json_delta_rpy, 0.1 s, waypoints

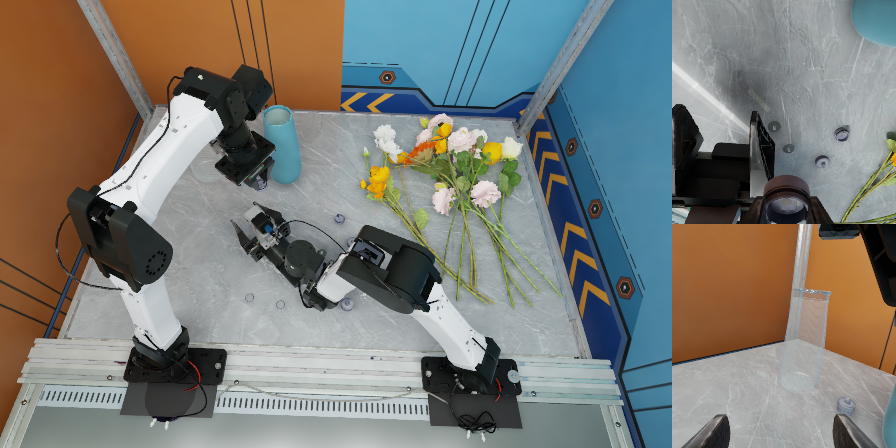R 295 183 126, 68 72 15, 71 -70 11, 59. L 326 146 211, 8 -14 -99, 78 -61 15, 23. Camera -139 -12 837, 51 0 -86, 3 -100 2

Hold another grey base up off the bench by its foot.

{"right": {"position": {"x": 0.8, "y": -0.4, "z": 0.2}, "rotation": {"roll": 0.1, "pitch": 0.2, "yaw": -0.1}}, "left": {"position": {"x": -15.9, "y": 21.2, "z": -5.5}, "rotation": {"roll": -0.2, "pitch": 0.9, "yaw": -3.2}, "grip": 0.10}}
